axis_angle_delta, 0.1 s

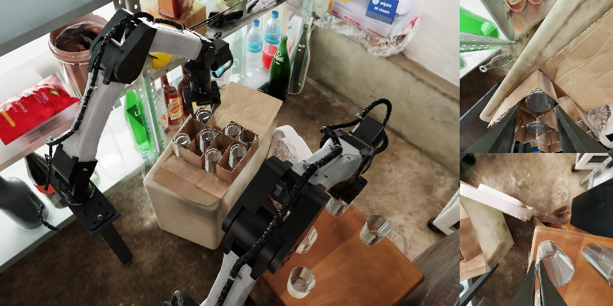R 438 -197 187, 27 4 -96, 4 -100 -3, 6. L 421 264 87, -3 -1 -100, 86 -51 -2, 56. Camera -32 -327 960, 39 40 -83, 72 -69 0

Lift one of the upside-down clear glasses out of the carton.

right position: 0.5 -0.9 -0.4; rotation: -0.40 -0.59 -0.70 3.5; gripper: 0.0
left position: 0.1 -0.3 -1.5; rotation: -0.27 -0.73 -0.63 1.2; gripper: 5.7
